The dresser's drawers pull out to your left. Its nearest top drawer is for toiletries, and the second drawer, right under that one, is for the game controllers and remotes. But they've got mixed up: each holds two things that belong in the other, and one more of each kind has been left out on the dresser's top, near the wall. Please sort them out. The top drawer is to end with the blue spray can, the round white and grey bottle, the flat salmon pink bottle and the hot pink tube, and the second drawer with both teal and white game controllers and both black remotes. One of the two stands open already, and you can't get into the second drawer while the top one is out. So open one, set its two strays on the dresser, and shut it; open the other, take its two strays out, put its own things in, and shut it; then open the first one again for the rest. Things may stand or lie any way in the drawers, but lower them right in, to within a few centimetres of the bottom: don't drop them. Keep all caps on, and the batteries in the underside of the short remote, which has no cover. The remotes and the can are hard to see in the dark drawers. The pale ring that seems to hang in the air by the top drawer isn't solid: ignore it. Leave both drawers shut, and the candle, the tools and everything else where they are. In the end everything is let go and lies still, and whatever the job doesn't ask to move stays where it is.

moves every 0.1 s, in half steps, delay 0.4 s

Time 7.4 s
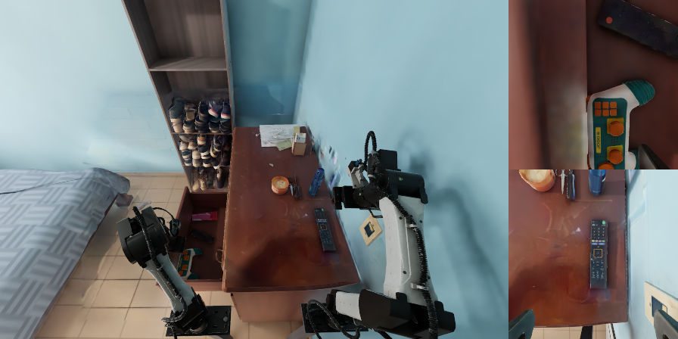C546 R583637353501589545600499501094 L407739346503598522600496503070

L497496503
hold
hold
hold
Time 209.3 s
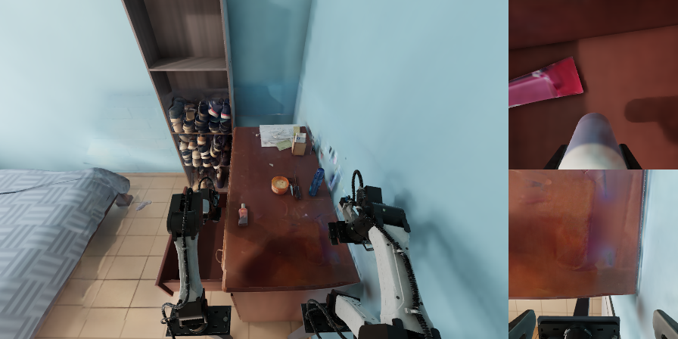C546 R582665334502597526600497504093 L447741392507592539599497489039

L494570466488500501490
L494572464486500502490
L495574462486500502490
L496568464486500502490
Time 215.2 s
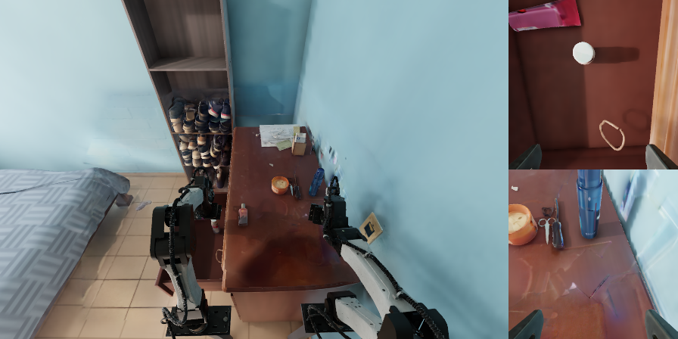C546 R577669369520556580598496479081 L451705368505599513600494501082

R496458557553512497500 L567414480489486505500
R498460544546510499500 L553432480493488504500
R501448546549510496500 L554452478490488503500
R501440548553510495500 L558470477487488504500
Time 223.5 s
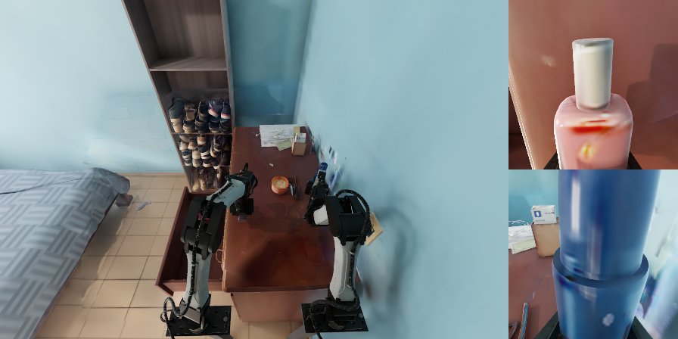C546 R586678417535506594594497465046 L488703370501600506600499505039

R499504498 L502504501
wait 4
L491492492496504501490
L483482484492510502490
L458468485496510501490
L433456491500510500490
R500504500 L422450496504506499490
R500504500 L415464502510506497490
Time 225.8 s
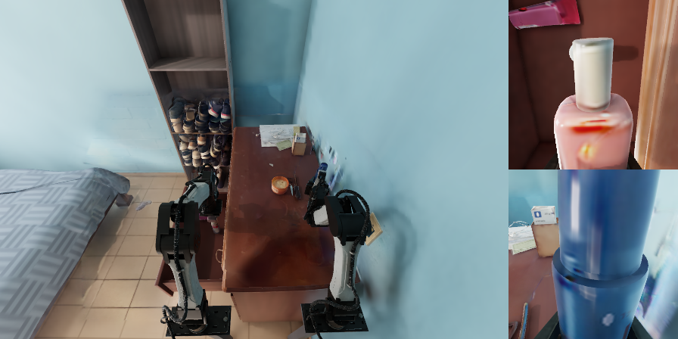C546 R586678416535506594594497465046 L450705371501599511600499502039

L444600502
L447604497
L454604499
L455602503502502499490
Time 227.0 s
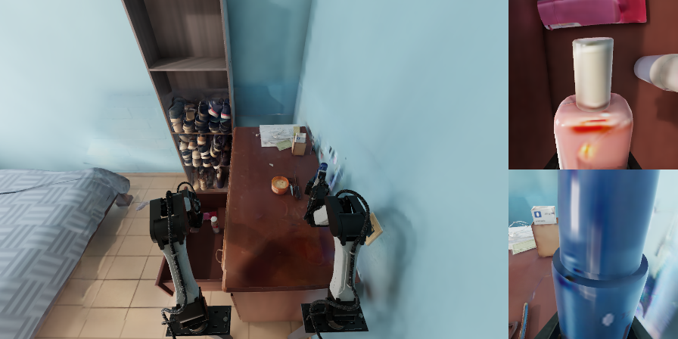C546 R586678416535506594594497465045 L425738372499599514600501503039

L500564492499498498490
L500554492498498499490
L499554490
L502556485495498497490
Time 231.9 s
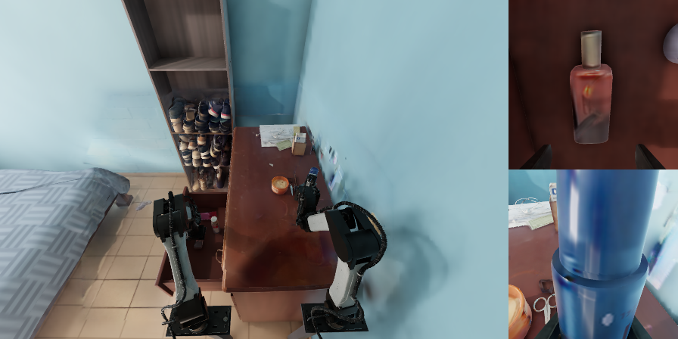C546 R568677402533526591594497466045 L426750363505600503600495505066

R459488445487508504490 L529422450492512481486
R462484449487510504490 L514422448494512479486
R461478451487510504490 L506422436493512475486
R447472447487510506490 L501412425492512471486
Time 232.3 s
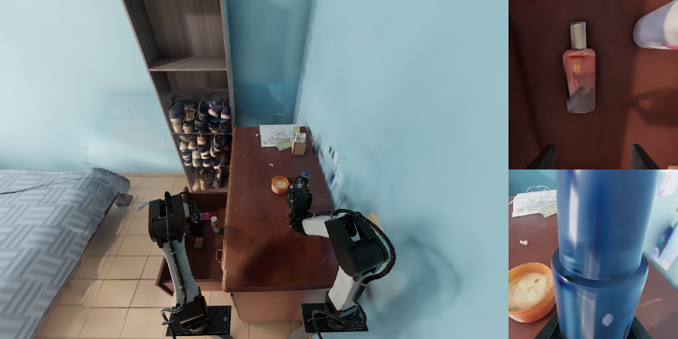C546 R557677396531533589595497468045 L429739360510599503599490504054

R456464457492508507490 L505422438495512476486
R460466457492510507490 L500424442496514474486
R460470457487510506490 L493426442497516470486
R449470453485510505490 L478418440498514465488
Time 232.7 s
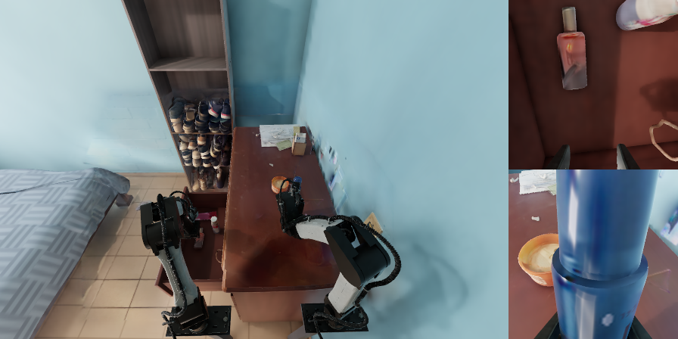C546 R547680389529542586595496470045 L427730355519598502598481503032

R457470459488508503490 L482424453502512472491
R460482457486508502490 L482430453502514470493
R464496456480506502490 L482438445501514466500
R449500455478504502490 L470438440502514464500
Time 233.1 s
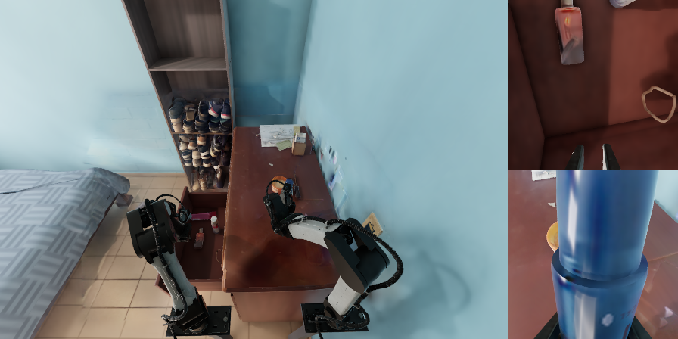C546 R536679385525549583596500471045 L422723347530595500595470503010

R460502462481502499490 L482456445499512467500
R457514461477502499490 L488478439494512464500
R454518457472502498490 L490490438493512462500
R439516455469500501490 L476492438494512460500
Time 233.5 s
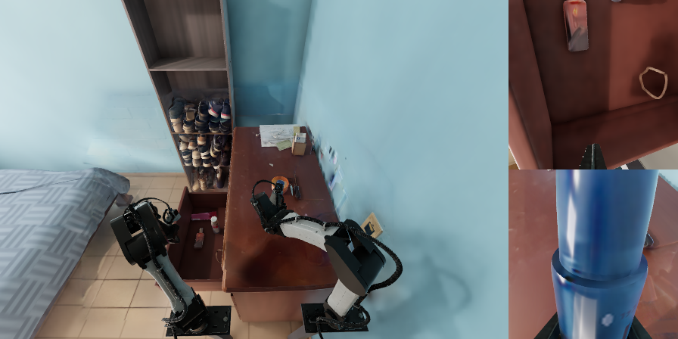C546 R526677380520556581596505472045 L412715343538593503593462501000

R457510459475500499490 L484488444496508466500
R460512456472500498490 L487494443495510470500
R458516456472502498490 L496500443496512472500
R439516455470500498490 L484510440496512472500
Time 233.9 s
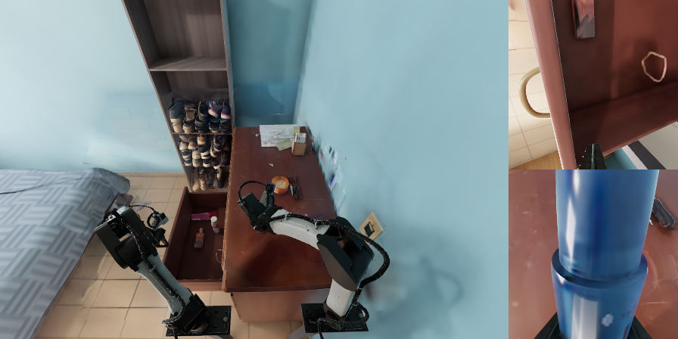C546 R514680377516564575596507474045 L403715336547588502588453500000

R457514459474500497490 L492508446495510474500
R460516457474500495490 L498520444493508477500
R460516457471500494490 L509530447494510479500
R444518458470498496490 L509546445496510478500
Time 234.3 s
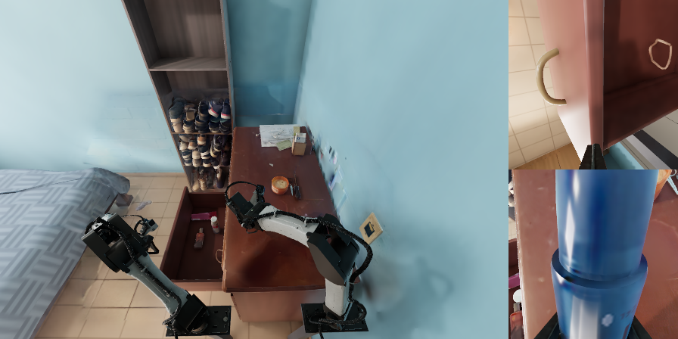C546 R503682374510573568596510475045 L396718330554584502584446500000

R460516457474498495490 L511536453496508480500
R462518455473498493490 L517530458496506480500
R460520457471498494490 L523522466495504483500
R444522460470498496490 L533526470494504481500
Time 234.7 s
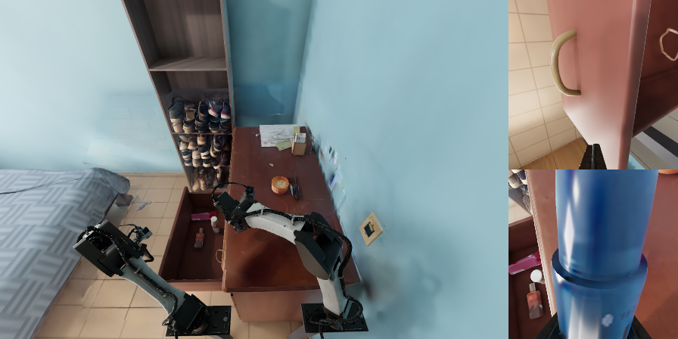C546 R491685371505580560596513476045 L392726324559581502581441501000

R465520458473498493490 L531520472494504481500
R467526453473498493490 L530510474495504483500
R465530452473498493490 L527498479498506486500
R453536453471496494490 L526490482499506488500
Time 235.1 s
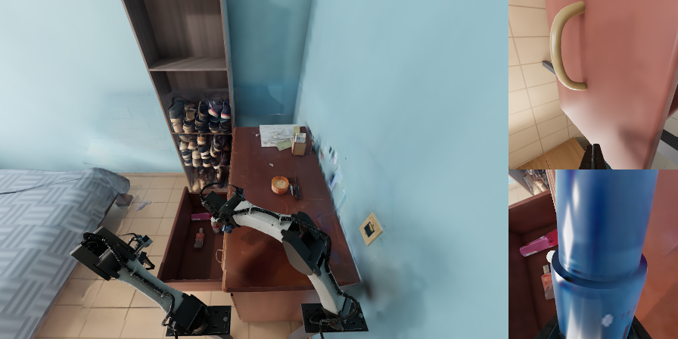C546 R479688369499586551596515477045 L392732320563578501578437503000

R467532458475496493490 L527488484499506488500
R472538454475496493490 L528488483496506487500
R473542452475498493490 L528488481496506487500
R459548454476498495490 L527488484496504487500
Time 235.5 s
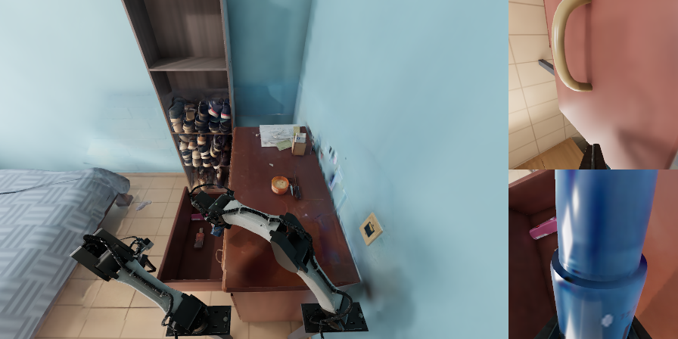C546 R468693366493590543596518477045 L393735319564577501577436504000

R472542456479498492490 L525486484497504488500
R478550454479496494490 L517488489497502490500
R480554454480496495490 L510490493496502495500
R467558460481496499490 L503492497
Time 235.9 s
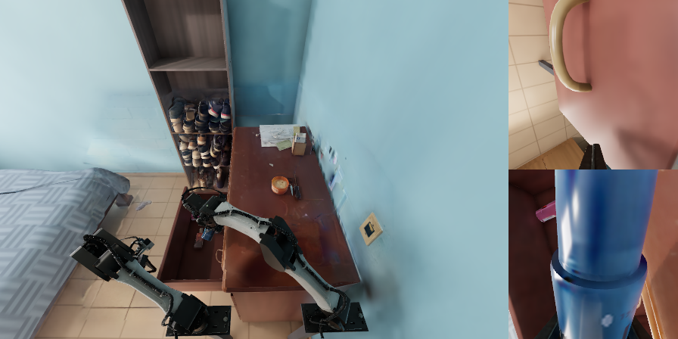C546 R458699364487593535595521477045 L394735318565576501576435502000

R473546466485496498490 L500496500
R470550467487496504490
R469554465486496508490
R459554473489496514490 L497498503
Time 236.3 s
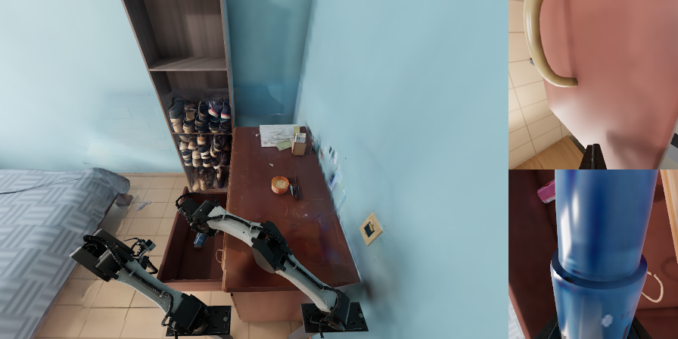C546 R450707360483595528595523478045 L396734317568573499573432503000

R468574468486496508490
R480592460484494503490 L497498503
R492606452480494497490 L497498503
R500586456484496496490
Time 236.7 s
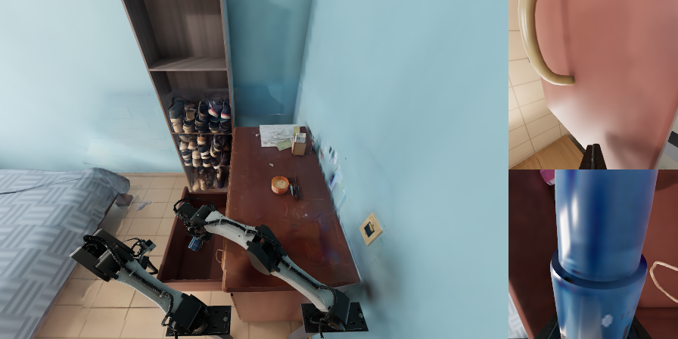C546 R443714358475594523593529479045 L397733316569573498573431503000

R496582459485496498490
R494580460485496498490
R493590461484494501490
R501580462486494496490
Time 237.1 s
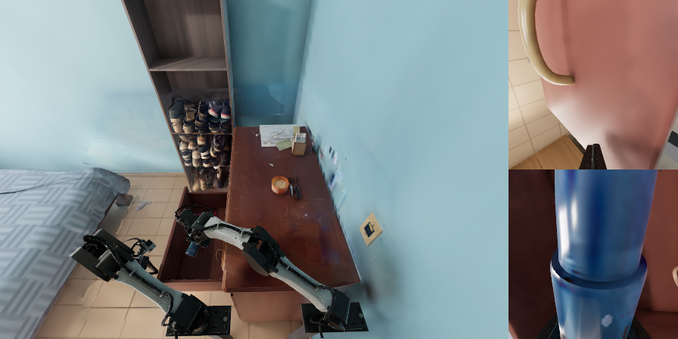C546 R440728354472595516593531478045 L397733316569573498573431503000

R507586460486494494490
R510586462486494494490
R510592462484494494490
R513580465486494494490
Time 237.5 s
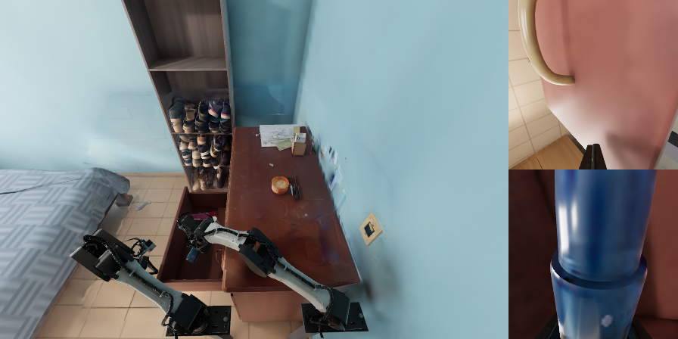C546 R438739351469595511592532478045 L397733316569573498573431503000

R518572470489496491490
R517552478493496490490
R514540483495496491490
R514536485495498491490
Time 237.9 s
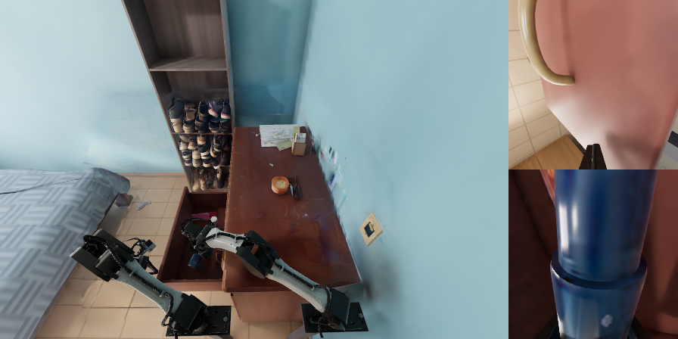C546 R438752348469595505593531478045 L397733316569573498573431503000

R516532485495498491490
R514526485497498490490
R511522488497496490490
R511520488497496490490
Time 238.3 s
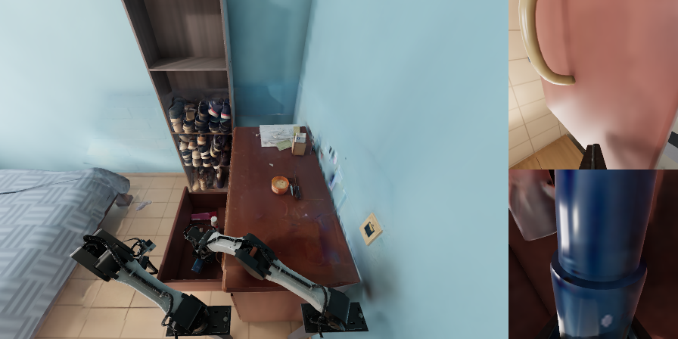C546 R440760347471596503593528478045 L397733316569573498573431503000

R515522487497496490490
R526526482494496487490
R526524482494496487490
R524522482496496487490
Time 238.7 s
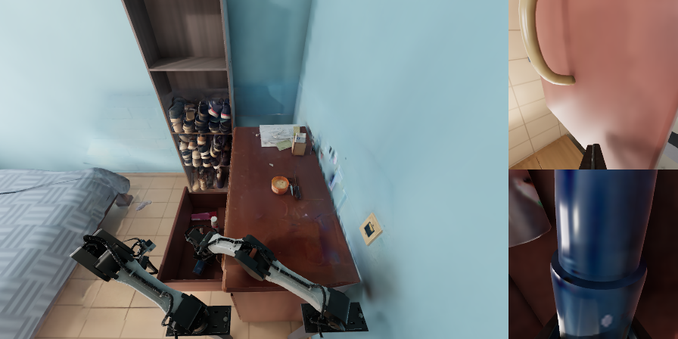C546 R439763347471596503593529478045 L397733316569573498573431503000

R522518483496498487490
R521512486497498488490
R519506486497496488490
R518506484497496488490
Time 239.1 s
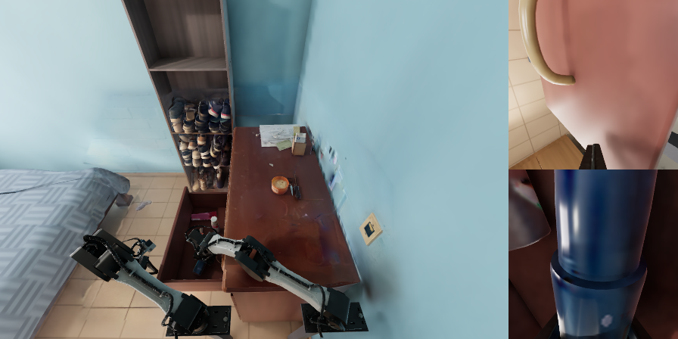C546 R440764347472596503593528478045 L397733316569573498573431503000

R519506486497496488490
R519506486495498491490
R517510487495498491490
R513510488498498492490
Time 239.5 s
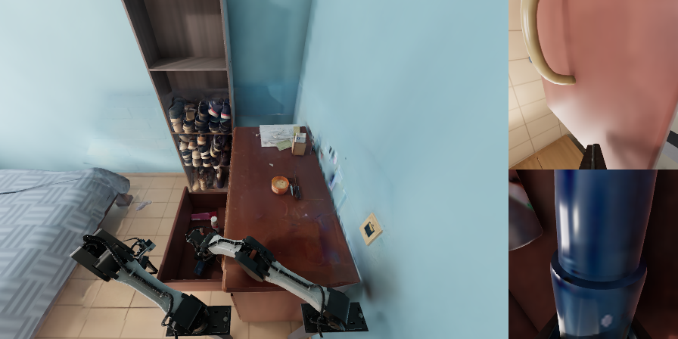C546 R440765347472596503593528478045 L396733317568573498573432503000

R510508491
R503502497
hold
hold
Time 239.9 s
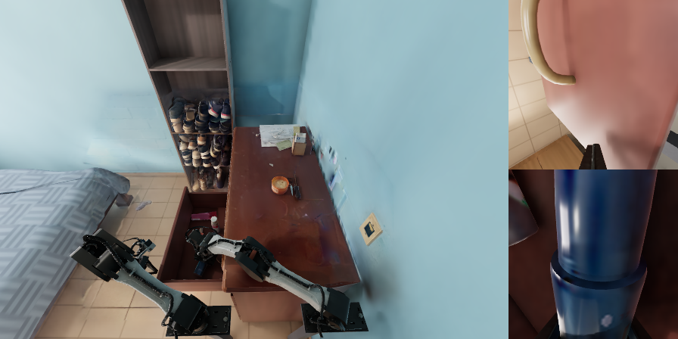C546 R442766345476597501595524478045 L396733317568573498573432503000

hold
R501508502
R501516502
R501514502500500500530
R501514502500500500530
R502512499500500500519
R501506502
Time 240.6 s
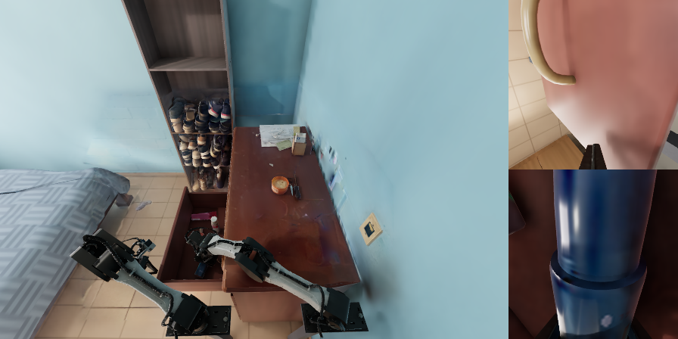C546 R442766345476597500595523479045 L396733317568573498573432503000

R501506502
R501506502
R504484499
R505464496499500498500
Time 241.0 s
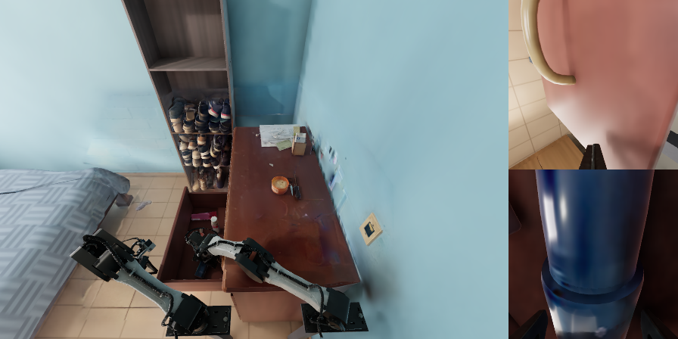C546 R442767345476597500595523479074 L396733317568573498573432503000

R514436490498498492500
R513408488500498487500
R510406491501498489500
R497378497505498494500
R490360503508496498500
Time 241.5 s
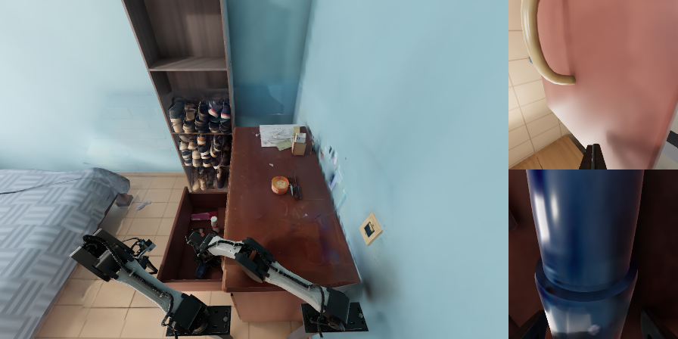C546 R443767344477597500595522479074 L396733317568573498573432503000

R493348504507496496500
R493370506508498498500
R496368507508498498500 L508502500501500496500
R500362508508498498500 L516502499500500494500
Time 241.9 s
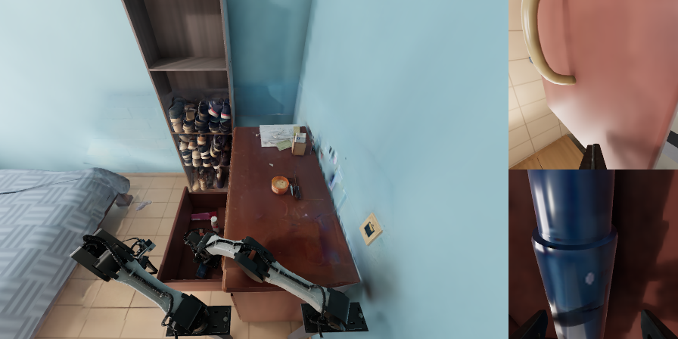C546 R446760341484599498597515480074 L396733317568573498573432503000

R499348511508498500500 L525502499501500489500
R495358512509498503500 L525502499501498489500
R499352517510498505500 L529502498500498487500
R506350519510496505500 L535502498501498483500
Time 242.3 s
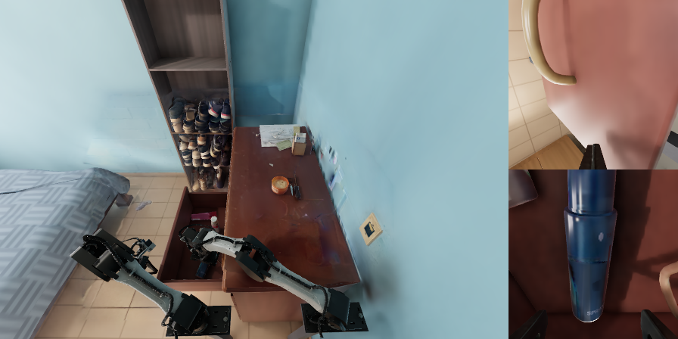C546 R447748341489599498598510482074 L396733317568573498573432503000

R511346522512496505500 L539502499501498481500
R509364522512498505500 L539502499501498481500
R515360531513498509500 L546500501501498475500
R525358536515498510500 L552498501500498471500
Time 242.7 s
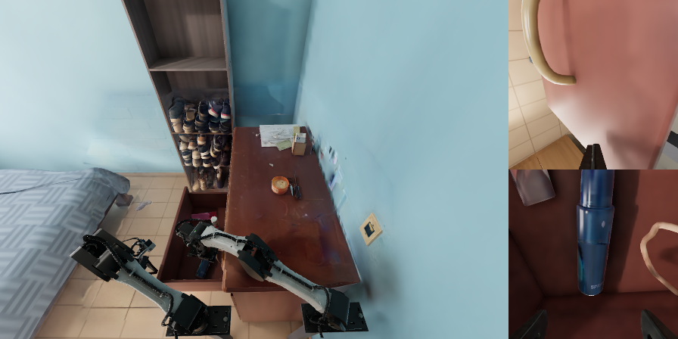C546 R447735341490599499598510484074 L396733317568573499573432503000

R534354538518498511500 L559496501500498465500
R526370545517500514500 L557498502498498465500
R531382547519500515500 L561498503498498459500
R545396545519500513500 L566500505497498455500
